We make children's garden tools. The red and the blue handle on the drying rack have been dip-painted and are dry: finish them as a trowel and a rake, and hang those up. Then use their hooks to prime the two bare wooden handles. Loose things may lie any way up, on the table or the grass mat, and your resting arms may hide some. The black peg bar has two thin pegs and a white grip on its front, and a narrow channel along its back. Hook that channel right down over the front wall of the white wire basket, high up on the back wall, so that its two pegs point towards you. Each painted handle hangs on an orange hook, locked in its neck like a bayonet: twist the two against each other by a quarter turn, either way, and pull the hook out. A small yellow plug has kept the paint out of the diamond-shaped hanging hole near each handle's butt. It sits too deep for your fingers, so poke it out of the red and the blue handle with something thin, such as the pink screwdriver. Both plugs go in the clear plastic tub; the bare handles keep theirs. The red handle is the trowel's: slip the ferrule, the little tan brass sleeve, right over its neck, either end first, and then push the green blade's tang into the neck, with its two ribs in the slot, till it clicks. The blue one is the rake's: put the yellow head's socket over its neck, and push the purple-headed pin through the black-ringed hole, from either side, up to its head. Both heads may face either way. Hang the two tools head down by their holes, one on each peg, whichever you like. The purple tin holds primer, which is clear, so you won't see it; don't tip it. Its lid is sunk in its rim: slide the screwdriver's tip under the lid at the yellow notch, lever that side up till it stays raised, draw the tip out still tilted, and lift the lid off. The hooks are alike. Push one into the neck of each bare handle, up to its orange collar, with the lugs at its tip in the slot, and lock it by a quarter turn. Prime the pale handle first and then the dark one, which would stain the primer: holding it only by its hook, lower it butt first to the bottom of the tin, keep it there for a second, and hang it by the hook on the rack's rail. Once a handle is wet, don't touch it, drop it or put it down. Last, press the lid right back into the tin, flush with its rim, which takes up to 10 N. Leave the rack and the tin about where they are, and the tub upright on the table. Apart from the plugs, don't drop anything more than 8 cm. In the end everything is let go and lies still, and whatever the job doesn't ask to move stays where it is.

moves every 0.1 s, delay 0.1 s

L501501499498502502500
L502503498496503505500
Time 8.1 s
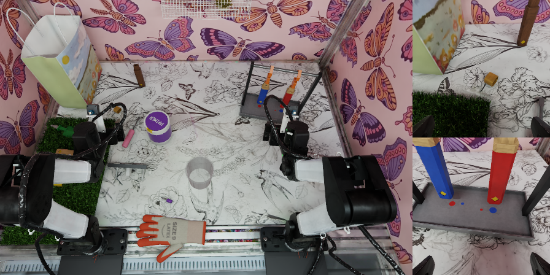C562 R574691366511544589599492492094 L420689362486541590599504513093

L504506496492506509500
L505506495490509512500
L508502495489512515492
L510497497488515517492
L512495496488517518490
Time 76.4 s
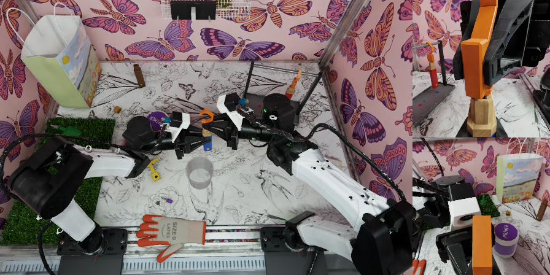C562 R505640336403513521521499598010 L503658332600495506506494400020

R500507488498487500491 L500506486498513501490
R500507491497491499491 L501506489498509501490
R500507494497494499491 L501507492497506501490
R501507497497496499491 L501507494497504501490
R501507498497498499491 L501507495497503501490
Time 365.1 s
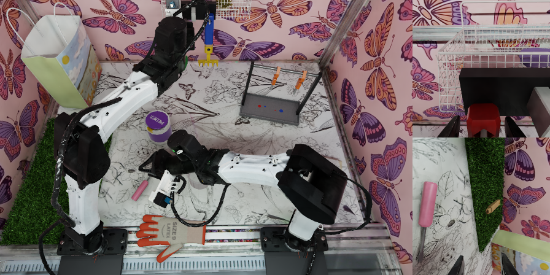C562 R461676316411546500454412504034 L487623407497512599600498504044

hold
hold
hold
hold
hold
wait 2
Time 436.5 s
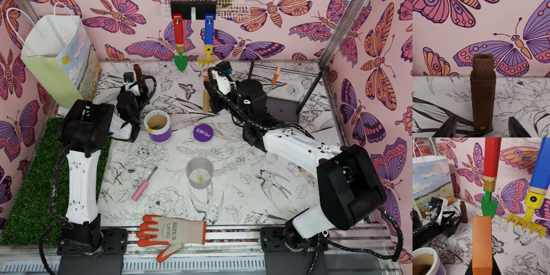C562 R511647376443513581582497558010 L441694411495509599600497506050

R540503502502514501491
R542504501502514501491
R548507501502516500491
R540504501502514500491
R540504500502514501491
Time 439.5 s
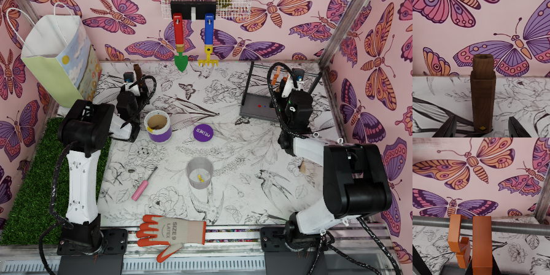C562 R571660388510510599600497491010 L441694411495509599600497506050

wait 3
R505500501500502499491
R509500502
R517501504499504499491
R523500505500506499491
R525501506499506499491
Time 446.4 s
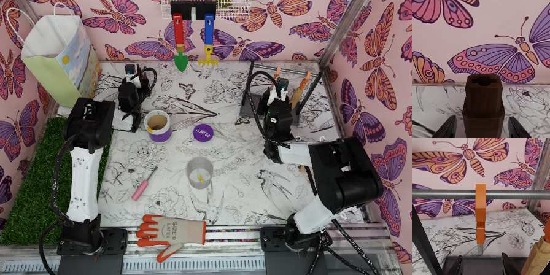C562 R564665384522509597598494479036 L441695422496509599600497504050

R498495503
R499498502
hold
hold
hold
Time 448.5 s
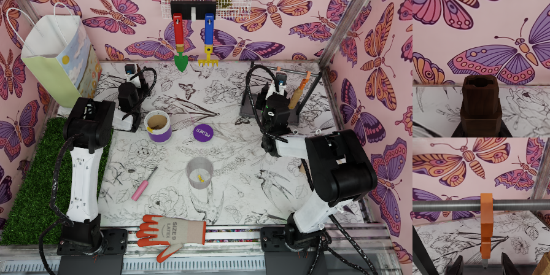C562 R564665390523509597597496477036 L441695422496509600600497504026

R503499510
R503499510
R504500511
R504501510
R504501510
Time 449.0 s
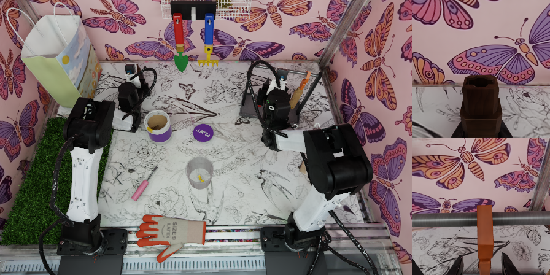C562 R565665393523509597597496477036 L441695422496509600600497504026

R504501510
R504500508500499499500
R503500505
R502501502
R502501502
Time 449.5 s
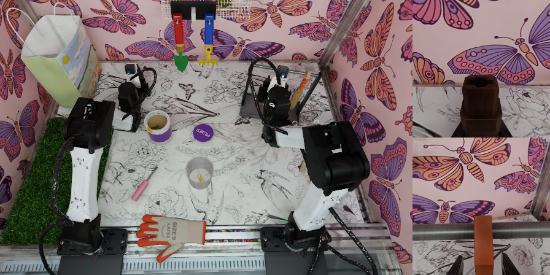C562 R565665396523508597597497477036 L441695422496509600600497504026

R502501502
R502501502
hold
hold
hold
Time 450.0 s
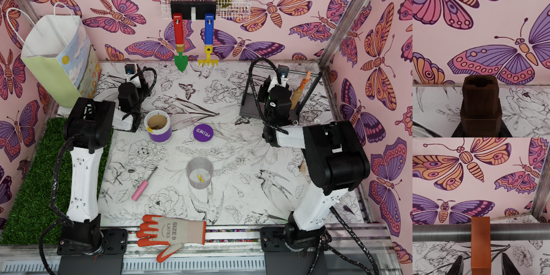C562 R566666396523508597597496478036 L441695422496509600600497504026

hold
R500500500500500500464
R500500500500501500464
R500500499500501500484
R500500499500501500492
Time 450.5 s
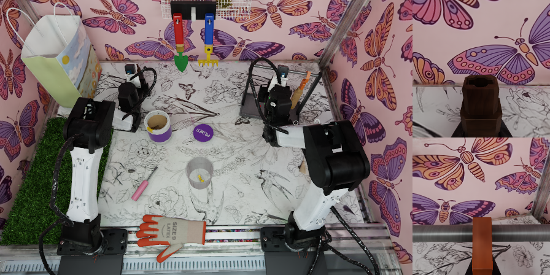C562 R566666396522508597598495478009 L441695422496509600600497504026

R500500499500500500492
R500500500500500500492
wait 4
R501499499499500500491
R500497499497500499491
R499491498
R498485497498500499491
R498483496500500500491
R499479495
R499479496503500501491
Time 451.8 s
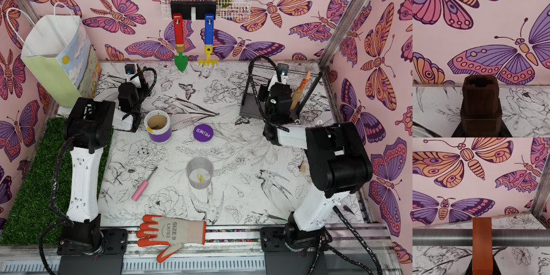C562 R566665396522512597597494479010 L441695422496509600600497504026

R499480497504500501491
R499482498504500501491
R499484498504500501491
R499484498504500501491
R499484498504500501491
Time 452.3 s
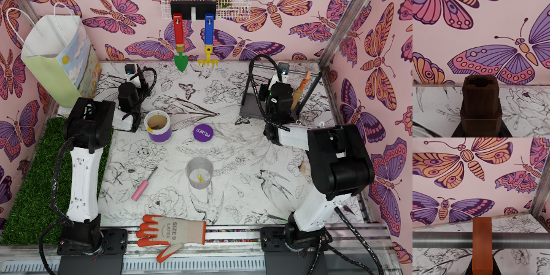C562 R566664396522512597597494479010 L441695422496509600600497504026

R499485498504500501491
R499490499
R499495500
hold
hold
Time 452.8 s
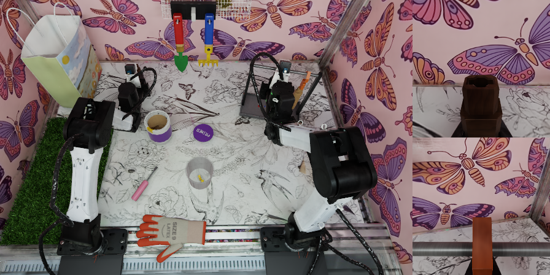C562 R565660395522509597598495479010 L441695422496509600600497504026

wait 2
R495499499 L500497499499500500490
R490499498500498500491 L500494499497500501490
R482500496500496500491 L504481498498503500490
R478501494500495500491 L509468498498506499490
R475501493500495500491 L514457491499511497490
R475501492500495500491 L517448484501515494490
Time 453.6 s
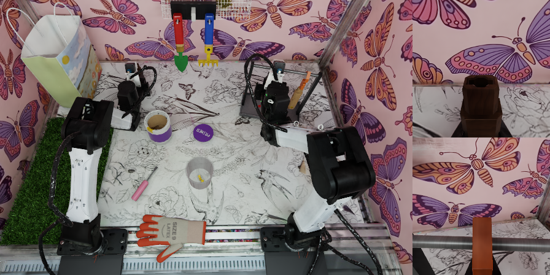C562 R558660395517508598599495484010 L442691421500511599600497500026

R484501493499496500491 L515458484501513495490
R489502494 L517464481501511494490
R491503494499498500491 L521470478501509495490
R488506493498497500491 L526471472500508494490
R489507489498497499491 L530466471503507494490
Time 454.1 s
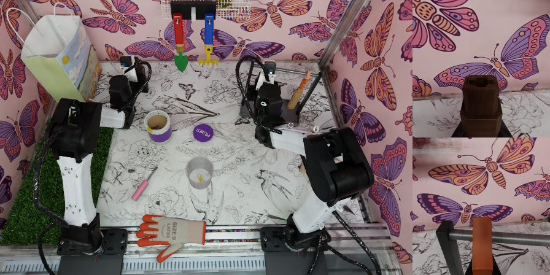C562 R551658393512507599599495489010 L446679413512510599599491489026

R493507485497498499491 L535463469505507494490
R496509481496499499491 L534465469505506494490
R495509479495498497491 L532468467505505495490
R492511479494497496491 L530469467506504495490
R490512479492495495491 L529469467507504495490
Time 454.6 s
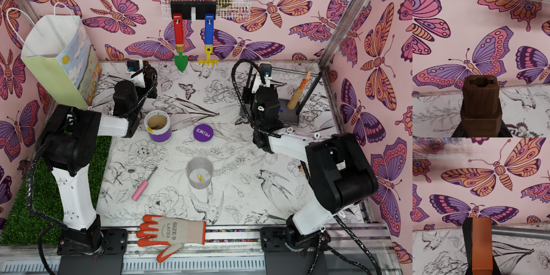C562 R547655388508506600600496493010 L459672401523508597597486478026

R484510475492493494491 L528471466507503495490
R480507472491491493491 L527472465507503495490
R475506470491489493491 L526472465507503495490
R474504469492487492491 L524473465507503496490
R474506468492486492491 L522474466507502497490
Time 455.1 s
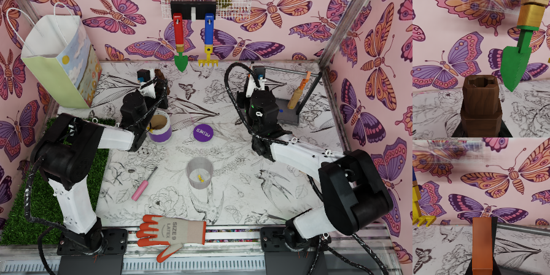C562 R538648379497506600600493503010 L472667387531503595594484470026

R473507468491486491491 L521476465506502497490
R479512475491488492491 L514479474506501497490
R478512475492488492491 L513481473505501498490
R477508474493487492491 L513483470505502499490
R472502469494485493491 L516484464504503499490
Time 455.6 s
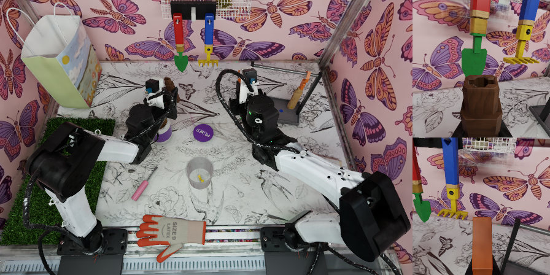C562 R529643369484510598598489517010 L479665376536500593592484464026

R478502475495487494491 L514483471504502499490
R478500476496487494491 L513485471505502500490
R477498475496486494491 L512488469504502500490
R472493469496484494491 L514491463504503501490
R477494475497487495491 L511488470504503501490
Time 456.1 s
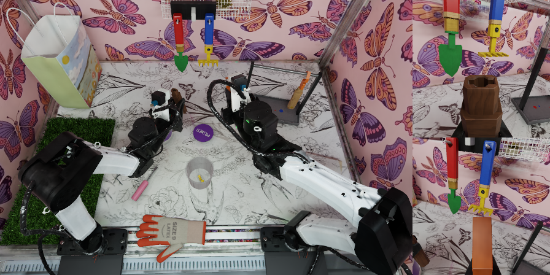C562 R520637359468511594593486533010 L487664362543500590589485457026

R478494475497487495491 L510487470504503501490
R478498473497486494491 L510489469504503501490
R474496467497483494491 L512491463504504501490
R479497473497486495491 L511492470504503501490
R479495473497486495491 L510493470503503501490
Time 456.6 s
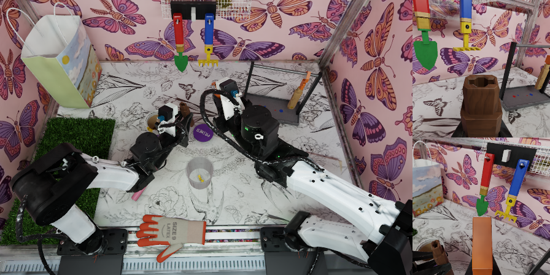C562 R511630349453510587586484548010 L493663349551499586585487449026

R478497471497485495491 L509492469503503501490
R475496465497483495491 L511494463503505501490
R481499472497486496491 L508493470503504501490
R482499473497487496491 L507496472502504502490
R483502474497488496491 L506497473502503502490
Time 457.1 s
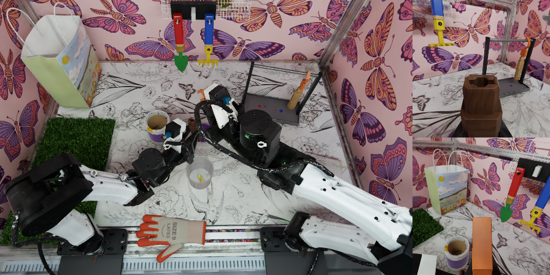C562 R504624339440511579577483561010 L498663337558499581581489442026

R482502473497488497491 L506499472501504502490
R487503478497490497491 L505500477501503502490
R490504483497492498491 L501498482501502502490
R492506486498493498491 L500496485501501502490
R492508487498493499491 L500495485501502502490
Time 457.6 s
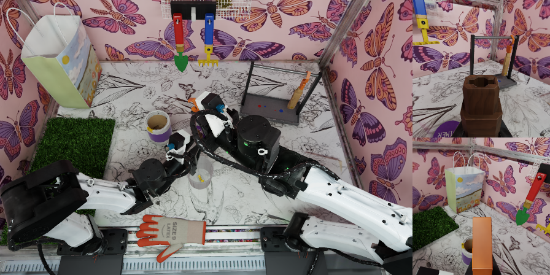C562 R499623331432512572570483569010 L501663329563499577577490437026

R493508489498493499491 L500497487500502503490
R494509492498495498491 L498500491500500503490
R496514495498496498491 L497500494500500503490
R497517497497497497491 L496499496
R499520499497498497491 L495496497
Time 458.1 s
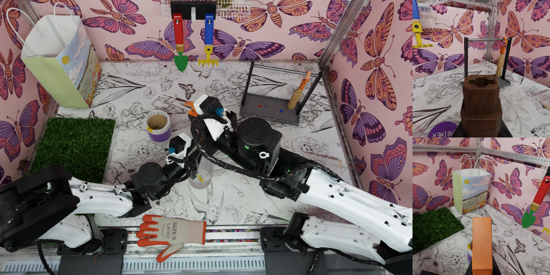C562 R498622329429511570568484572010 L502661326565499576575491435026

R499523499497498496491 L495494497501499501490
R499522500497498496491 L496496497
R499519500497498497491 L497499498
R499516500498498497491 L497500498
R499516499498498497491 L497500498
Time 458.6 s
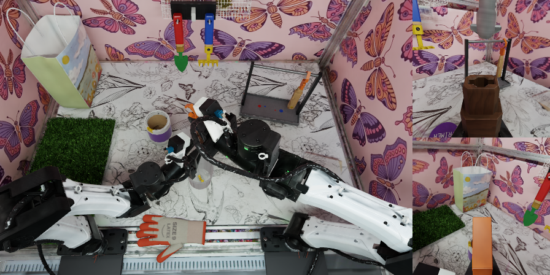C562 R498624329429512569567484572010 L501660326565498576575490435026

R499515499498498497491 L497500498
R499515499498499498491 L497499498
R498513499498499498491 L497499498
R499508500 L498500499
R499502500 L499502499
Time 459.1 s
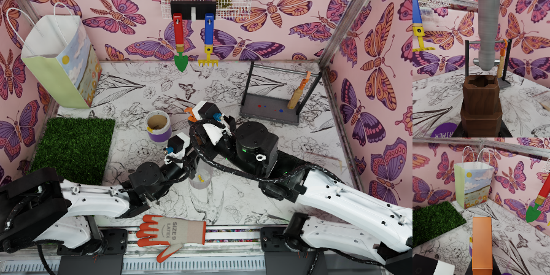C562 R498627329428514568566484573010 L501659326565498576576491436026

L499503499
L500502500
hold
hold
hold
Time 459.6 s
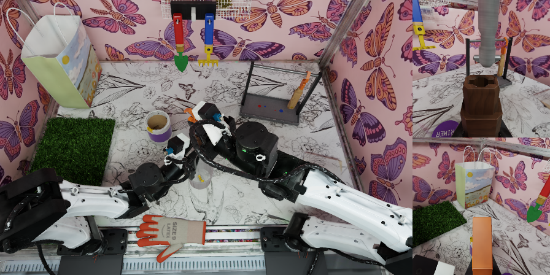C562 R497627329428515568566484574010 L500660325564499576576492436026

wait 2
R499502501
R499503502500500501491
R499505502
R500508501
R500507501
R500503501
hold
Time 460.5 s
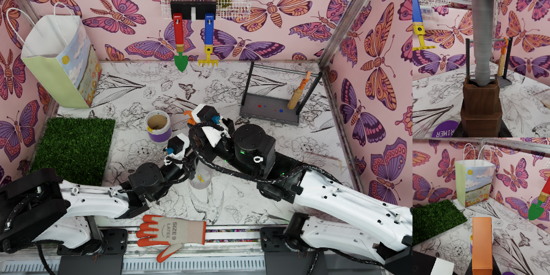C562 R497630329428515568566484574010 L500660325564499576576492436026

hold
hold
hold
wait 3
R500504500
R501507500
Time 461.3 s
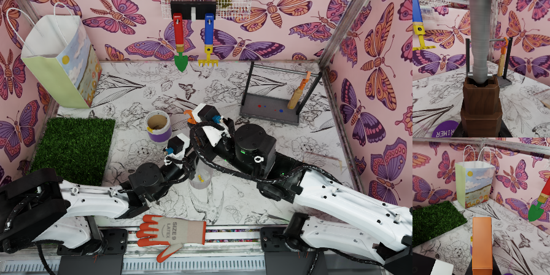C562 R497630329428514568566484574010 L500660325564499576576492436026

R501509500
R501509500500500499491
R501511499
R501510499 L501498499
R501509499499500497491 L501497499
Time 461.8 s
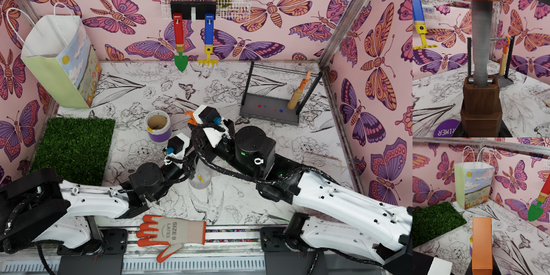C562 R497632329428513568566484573010 L500660326564499577577492437026

R500504498 L501498499
R500501499
hold
hold
hold
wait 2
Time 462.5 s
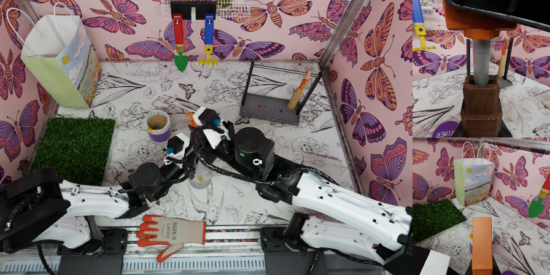C562 R498633329428515568566484573010 L500660325564498577576492436026

hold
R500498500
R500498500
R500497500
R501501500500500500508 L499500500500500499508
R501506501 L499499500
R501509501 L499498500
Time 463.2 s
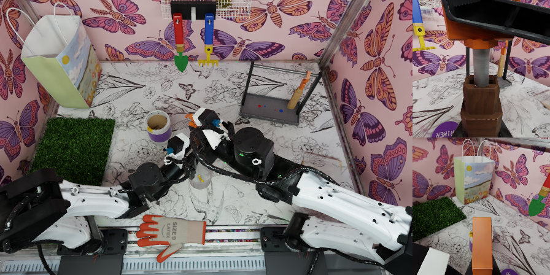C562 R498634329428516568566484573010 L501659325564498576576492436026

R501512500499500499500 L500499500
R501515500 L500499500
R502516500 L500498500500499499500
R501515500
R501515499 L499498501
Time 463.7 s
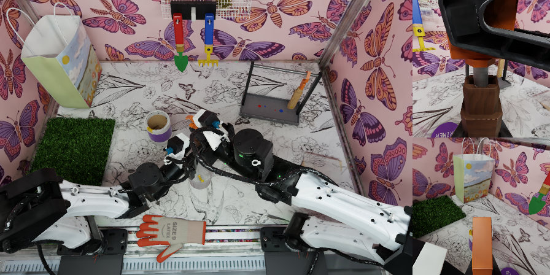C562 R498636329428515568566484573010 L501660325564498576576492436026

R501517499 L499497501
R502519499 L499497501
R502521499498499497500 L500497500
R502518499 L500497500
R501515499 L500496500
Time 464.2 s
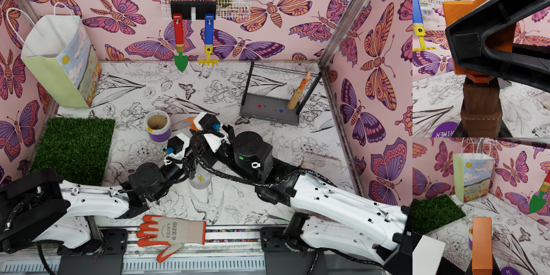C562 R498638330428515568566483573010 L501660325564498577576492436026

R501514499 L500496500
R501514499 L500497501
R501513499 L499497500
R501513499 L499498500
R501512499 L499498500
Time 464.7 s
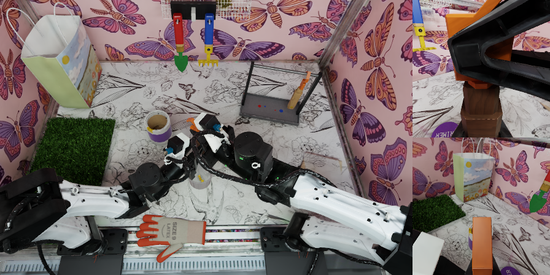C562 R498639330428515568566484573010 L501660325564498577576491436026

R501511499498500497500 L500497500
R501511499498500497500 L500497500
R501510499498500497500 L500496500
R501510499498500497500 L500496500
R501509499498500497500 L500496500
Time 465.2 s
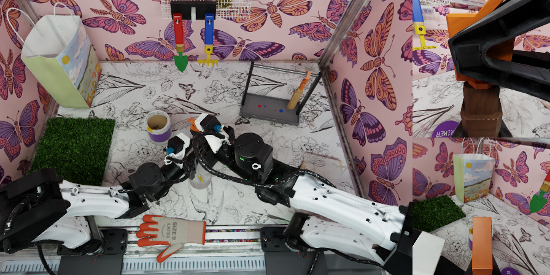C562 R498639330428514568566484573010 L500660325564499577577492436026

R500509499498500497500 L499496500
R501509499498500497500 L499496500
R501509499498500497500 L499496500
R501508499498500497500 L499496500
R501507499 L500496500
R501507500 L500496500
R501506500 L500496500
R500506500 L499496500
R500506499 L500496500
R500506500 L500496500
R500506500 L500496500
R500506500 L500496500
R500506500 L500496500
R500505500 L500496500
R501505500 L500496500
R500505500 L500496500
R501505500 L500496500
R500505500 L500496500
R500504499 L500496500
R500505499 L500496500
R501504499 L500496500
R501504500 L500497500
R500503500499498499490 L499497500501503499490
R500502500499495499491 L499498500502505500490
R499502498498489499491 L500498499502512500490
R498501497498483499491 L500498498503517500490
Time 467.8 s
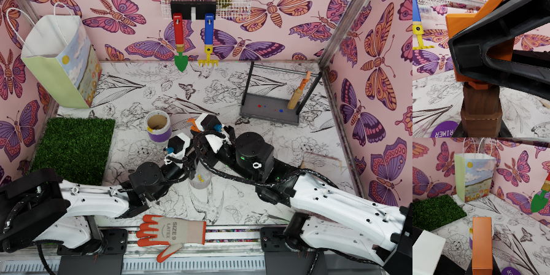C562 R499640330426515565563485576010 L501660326567499574574492433026

R497501496498479499491 L500497497504521501490
R496499494498477498491 L500496495505522500490
R495497492499475499491 L500494494505523500490
R495496491499475499491 L500494493505523500490
R496497491499475499491 L500496493505523501490
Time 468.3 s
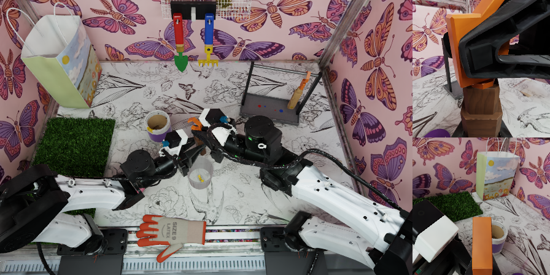C562 R499640331413518546545488589010 L500661326583499556556494417026

R497496492499475499491 L501497493505524501490
R499497493500475499491 L503498494505524501490
R500497494500476499491 L504497495505525501490
R501496494501477499491 L504497495505525501490
R500495494502477500491 L504498495504525501490
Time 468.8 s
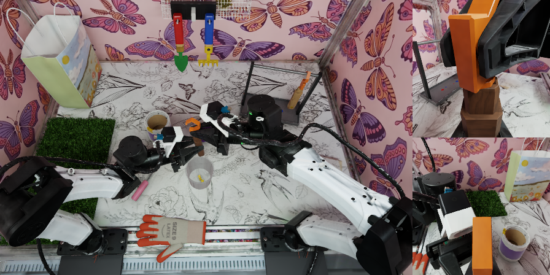C562 R498640330403521514513492599010 L498661326596498529529497404026

R500496494502481500491 L503500495504521501490
R500496495502484501491 L503501495503517501490
R500497495503490501491 L502501495502511501490
R500497498504495501491 L502501499502507501490
R499497501504498501491 L501501502501503501490
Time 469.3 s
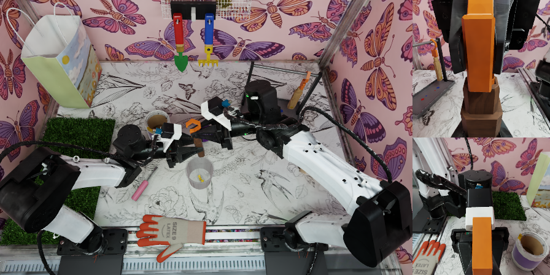C562 R498640328402521495493494600010 L497661325599498510510499400026

R499496505504501501491 L501500505
R498496507505502501491 L500500506
R498496508505502501491 L500500507
R498496508505502501491 L500500507
R498496508504503500491 L500500507
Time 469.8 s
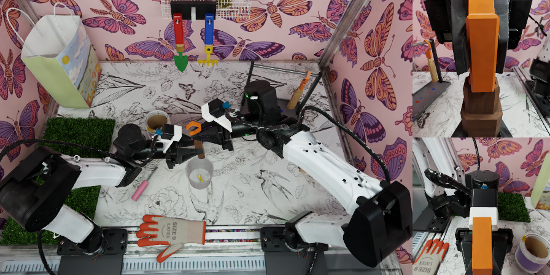C562 R498640328402521494492493599010 L498661324600498507507500400026

R498497508504503500491 L500501505
R498498508504503500491 L499501504
R498498507503503500491 L499502503
R498498507503503500491 L499502503
R498498507503503500491 L499502503
R498498507503503500491 L499502503
R498498507503502500491 L499502503
R498498507503502500491 L499502502
R498498507503502500491 L499502502
R499498507503503500491 L500502502
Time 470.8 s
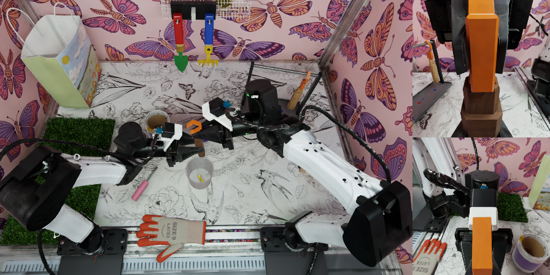C562 R498639329402521494493492599010 L498660325600498508508501400026

R499498506503503500491 L500502501
R499498506503503500491
R499498506503502500491
R499498506503502500491
R499497506503502500491
R498498506503502500491
R498498505503502500491
R499497505503502500491
R499497505503502501491
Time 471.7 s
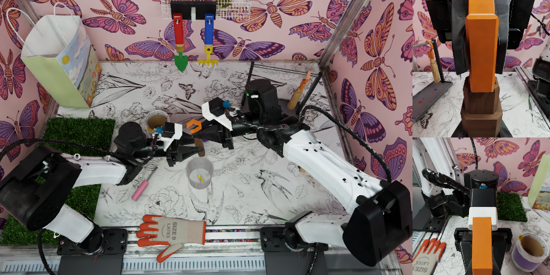C562 R498640329402521495493492599010 L498660326600498508508500400026

R499497505503502501491
R499497505503502501491 L500501500500500500526
R499497505503502501491 L500501500500500500526
R498494505504502502491 L500504498498501501518
R496480506509500505492 L500513495495503504500
R495476505510499507492 L500516494494503505500
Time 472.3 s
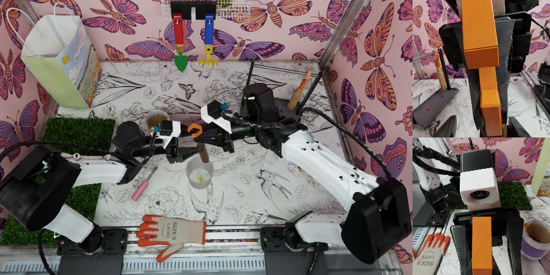C562 R499646329404527495495500600010 L498657327599493511511505401050

R495476505510499507491 L500516494494503505500
R495476505510499507491 L500515494494503504500
R495476504510499507491 L500514494494503504500
R496478504510499506491 L501513494495503504500
R497482503508499505491 L501511493496503503500
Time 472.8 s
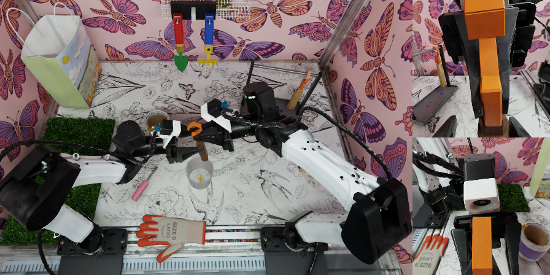C562 R499643330403525497496497600010 L497659328599497511511502401050

R498487501506499504491 L501507494498503501500
R499493500504499503491 L501503494
R500497499 L501502495
R500501500 L501501497
R500503500
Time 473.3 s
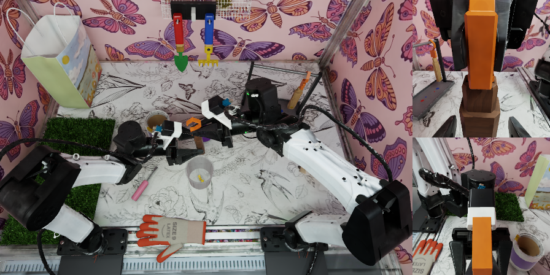C562 R498639330402521497495491599010 L497660326600498509509500400050

R500504500
R500504500
R501504500
R500504500
R500504500
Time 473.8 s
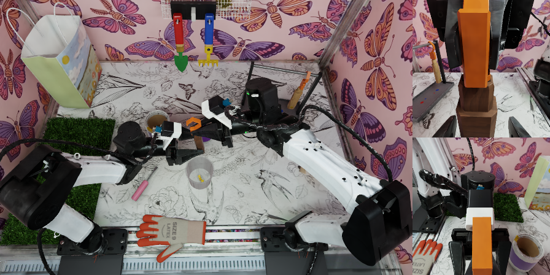C562 R498639330402521497495491599010 L497660326600497509509501400050

R500504500
R501504500
R501504500 L496500497500501500500
R500504499 L492499495501502500500
R500503500 L483499492
R500503500 L473496493502503500500
L465494491502502499500
L463493488502502499500
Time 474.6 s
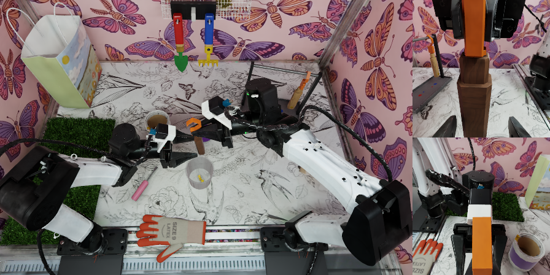C562 R498639330402521497495491599010 L490662325600499508508499400050

R496500506500503499491 L464494479
R491500512500506498491 L466493473501502500500
R483497525500512498491 L472493473502501500500
R477494538501518499491 L478495477
R482489535503516500491 L488499486
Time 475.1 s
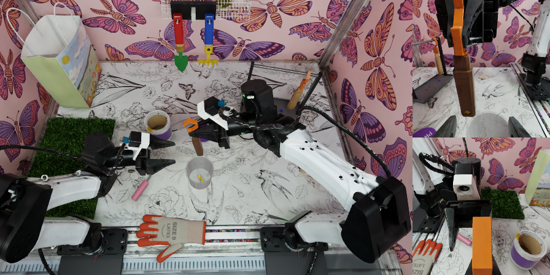C562 R494642332403524501499494600010 L476660318600497509509501400050

R479483539504518502491 L493501492
R476480541504519503491 L495501495
R472479544504520504491 L494501496500499500500
R470480546504522505491 L496500497
R470479548504524506491 L498499498
